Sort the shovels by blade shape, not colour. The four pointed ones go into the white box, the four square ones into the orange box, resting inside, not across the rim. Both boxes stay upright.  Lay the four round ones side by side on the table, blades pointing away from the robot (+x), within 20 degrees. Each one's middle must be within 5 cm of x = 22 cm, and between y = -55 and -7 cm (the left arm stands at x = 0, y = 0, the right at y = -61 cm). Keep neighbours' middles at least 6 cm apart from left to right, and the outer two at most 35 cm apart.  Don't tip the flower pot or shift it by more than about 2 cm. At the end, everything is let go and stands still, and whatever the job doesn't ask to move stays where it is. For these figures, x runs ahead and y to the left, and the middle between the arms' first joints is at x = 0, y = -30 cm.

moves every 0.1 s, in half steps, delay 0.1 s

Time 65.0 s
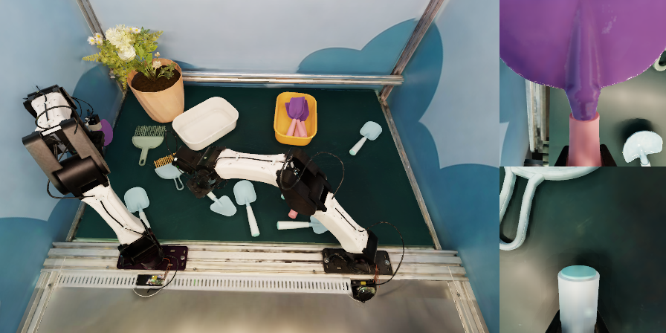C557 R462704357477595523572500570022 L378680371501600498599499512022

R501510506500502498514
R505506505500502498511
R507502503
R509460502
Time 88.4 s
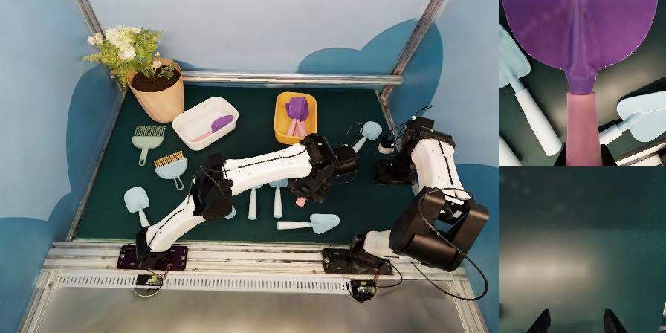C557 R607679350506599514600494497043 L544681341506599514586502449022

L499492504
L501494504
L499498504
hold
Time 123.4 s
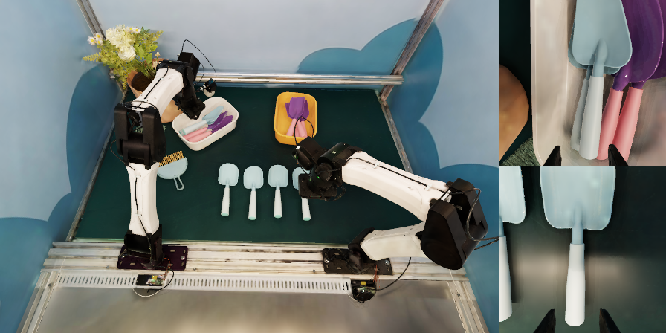C557 R551687343500599516600500498035 L450680424499596528571520432035

R500496502 L491510488493502506500
L492512492493502506500
L492512494495502505500
L490512494495502505500
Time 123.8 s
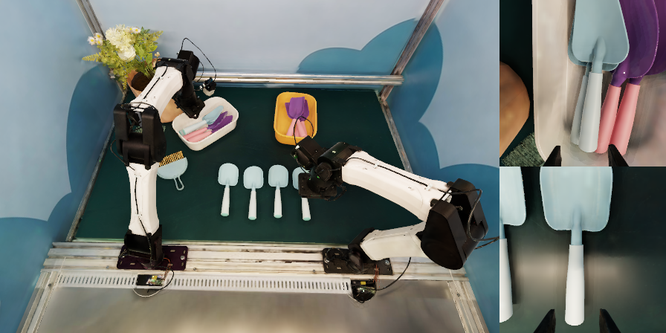C557 R551686343501599516600499497035 L450679423499596526571519432035

L491514496495502505500
L493514495495502505500
L493512495
L495512497
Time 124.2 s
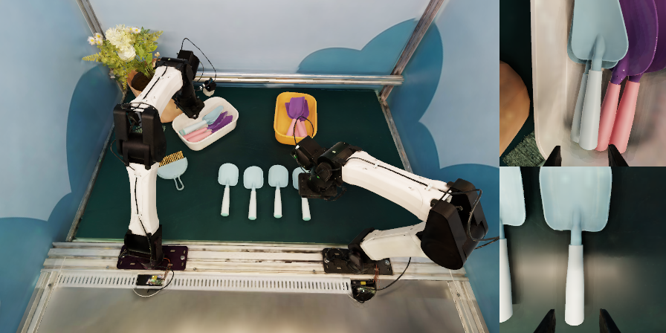C557 R551686343501599517600499497035 L449679422498597526570520431035

L498512498
L498510500
L498508500
hold
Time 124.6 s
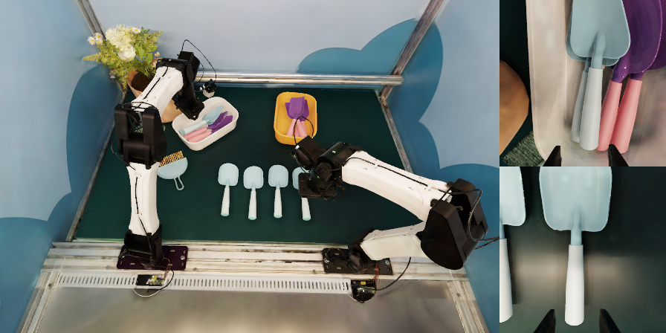C557 R551686343501599517600499497035 L449681422497597524569519431035

hold
hold
hold
hold
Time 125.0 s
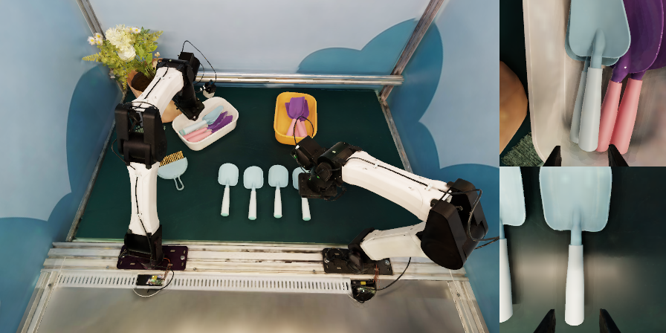C557 R551686343501599517600499497035 L449681422497597524569519431035

hold
hold
hold
hold
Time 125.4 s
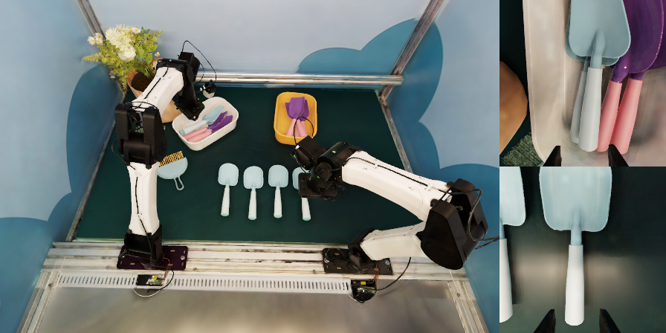C557 R551686343501599517600499497035 L449681422497597524569519431035

hold
hold
hold
hold
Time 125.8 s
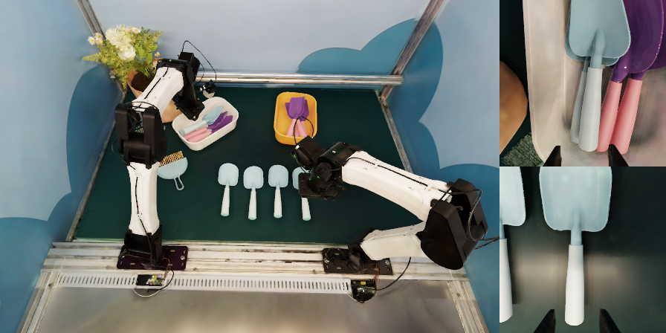C557 R551686343501599517600499497035 L449681422497597524569519431035

done
